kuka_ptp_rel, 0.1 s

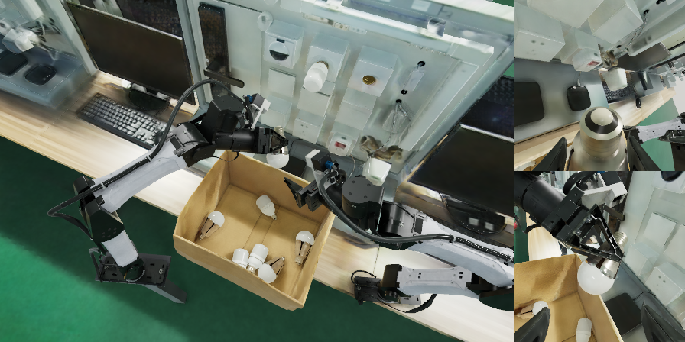R joints 71 65 69 -19 29 2, 194 -80 379, 73 64 -24, 68 -73 10, 79. L joints -49 99 103 -31 20 -42, 289 -23 361, 30 -86 -42, -48 -52 71, 50. Camera -173 8 982, 51 3 -86, 8 -100 1

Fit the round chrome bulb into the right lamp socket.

R: PTP_REL {A1 1.28, A2 0.80, A3 -1.84, A4 7.32, A5 2.46, A6 1.62}
R: GRIP(84.8)
L: PTP_REL {A1 0.32, A2 0.52, A3 -0.97, A4 4.58, A5 1.34, A6 -9.51}
L: GRIP(23.1)
